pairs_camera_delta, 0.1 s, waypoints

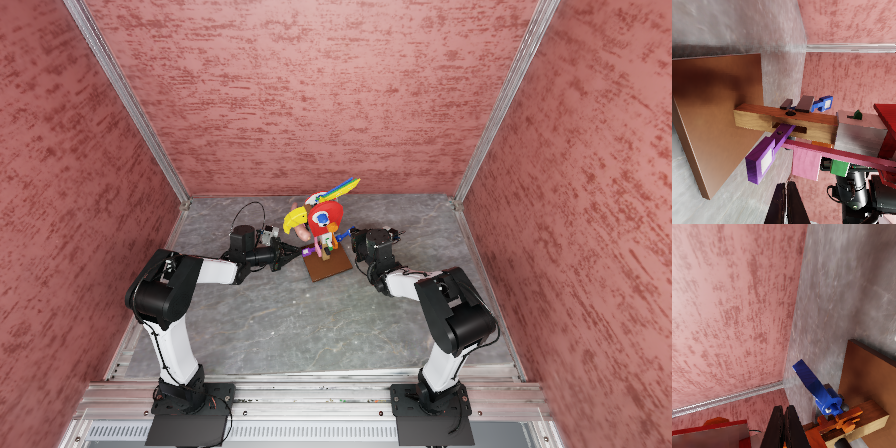R 57 25 930, -37 -49 79, 11 82 56, 0. L -124 89 937, 88 -9 46, 28 -69 -66, 0. Camera 889, 0 -64 -77

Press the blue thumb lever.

R: position x=-10 y=-1 z=+14 rotation rx=+0.0 ry=+0.6 rz=-0.9 | L: position x=+0 y=+0 z=+0 rotation rx=-0.4 ry=+0.4 rz=-0.1
